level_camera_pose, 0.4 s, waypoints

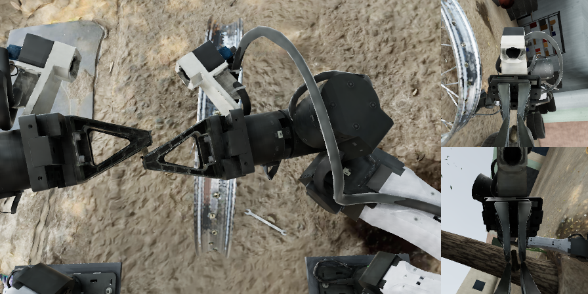R -64 312 96, -96 -13 -25, -19 94 27, 9. L -83 301 114, 95 16 25, 23 -94 -27, 8. Camera 870, 1 94 33, 100 -1 0
R484578274404487475481594527009 L479575278595516525523406473008

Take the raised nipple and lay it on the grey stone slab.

R484578274404487475481594527039 L479575278595516525522406473000
